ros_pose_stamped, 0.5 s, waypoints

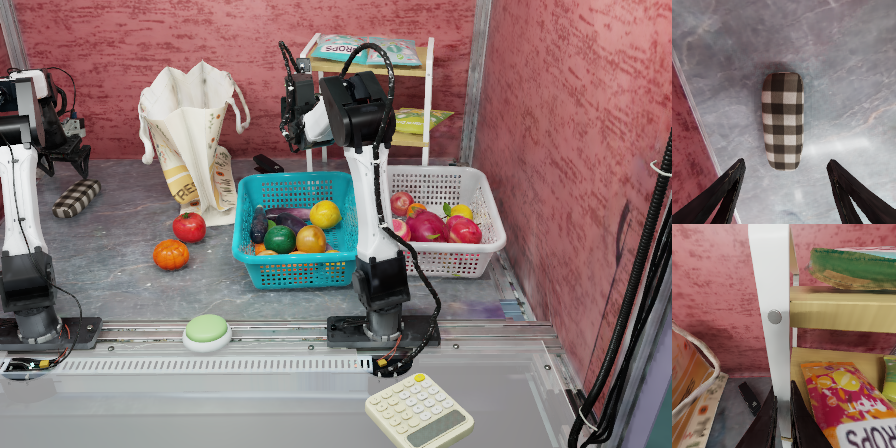R 544 -157 251, 100 -2 -7, -2 -100 1, 14. L 484 411 95, 22 -5 -98, -18 -98 1, 84. Camera -861 -207 761, 86 -1 -52, -1 -100 0
right_pose: {position: {x: 0.5445, y: -0.1569, z: 0.2510}, orientation: {x: 0.731, y: -0.006, z: 0.683, w: 0.011}}
right_gripper: {position: 0.0138}
left_pose: {position: {x: 0.4836, y: 0.4112, z: 0.0947}, orientation: {x: 0.990, y: -0.088, z: 0.110, w: 0.014}}
left_gripper: {position: 0.0844}

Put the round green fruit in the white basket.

right_pose: {position: {x: 0.5416, y: -0.1784, z: 0.2516}, orientation: {x: 0.732, y: -0.033, z: 0.680, w: 0.035}}
right_gripper: {position: 0.0073}
left_pose: {position: {x: 0.4836, y: 0.4112, z: 0.0947}, orientation: {x: 0.990, y: -0.088, z: 0.111, w: 0.013}}
left_gripper: {position: 0.0845}
